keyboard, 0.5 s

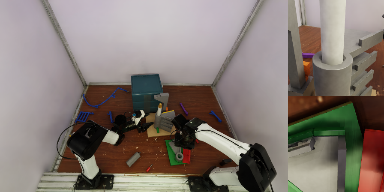R 220 800 289, -2 100 2, 97 2 -24, 37. L 34 725 423, 93 3 36, 36 -1 -93, 63. Camera 874, 0 77 64, 100 0 0

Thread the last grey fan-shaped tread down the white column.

R> d3 f16 s4 k1 x1
